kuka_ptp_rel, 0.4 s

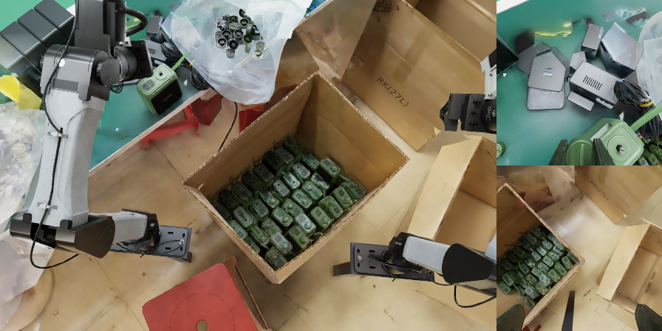R joints -12 76 99 -85 -5 -12, 267 -362 876, 47 -2 -88, 0 -100 2, 92. L joints -5 77 98 -72 -11 -15, 318 322 901, 64 13 -76, 24 -97 3, 23. Camera -99 47 1487, 34 3 -94, 9 -100 0

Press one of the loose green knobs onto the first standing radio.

L: PTP_REL {A1 -5.80, A2 0.95, A3 0.19, A4 0.90, A5 -1.51, A6 -1.74}
L: GRIP(0.0)
